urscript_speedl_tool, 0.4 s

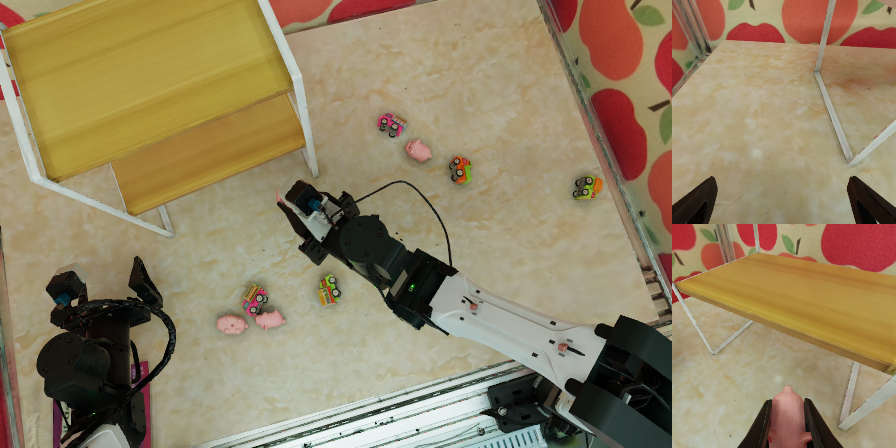R -67 622 151, -74 33 58, 62 0 79, 25. L -364 693 47, -29 42 86, 95 -1 33, 94. Camera 769, 0 98 19, 100 0 0

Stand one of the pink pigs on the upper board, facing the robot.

speedl(in_tool([0.247, -0.003, -0.113, -0.66, 0.10, 0.17]), a=5) # right
rq_move(201) # right
speedl(in_tool([0.000, 0.000, 0.000, 0.00, 0.00, 0.00]), a=5) # left
rq_move(0) # left
